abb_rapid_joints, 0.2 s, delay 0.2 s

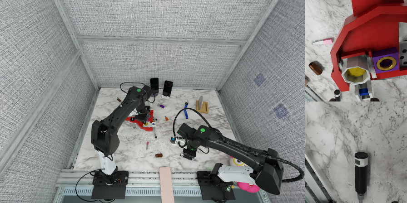R joints 50 74 54 -67 -2 -19, 131 -141 109, 0 5 -100, 93 -36 -1, 48. L joints -28 107 104 -86 11 -100, 291 110 189, -6 -17 -98, 95 -32 -1, 33. Camera -100 82 882, 62 -2 -79, 0 -100 2
T_ROB_R: MoveAbsJ [50.0,74.0,53.9,-67.1,-2.1,-19.5], vmax, fine, tool0;
T_ROB_R: g_MoveTo 48.1;
T_ROB_L: MoveAbsJ [-28.3,106.5,103.8,-86.0,10.8,-100.2], vmax, fine, tool0;
T_ROB_L: g_MoveTo 33.0;

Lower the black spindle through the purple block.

T_ROB_R: MoveAbsJ [50.3,74.4,54.0,-69.5,-0.5,-18.9], vmax, fine, tool0;
T_ROB_R: g_MoveTo 48.2;
T_ROB_L: g_MoveTo 32.0;
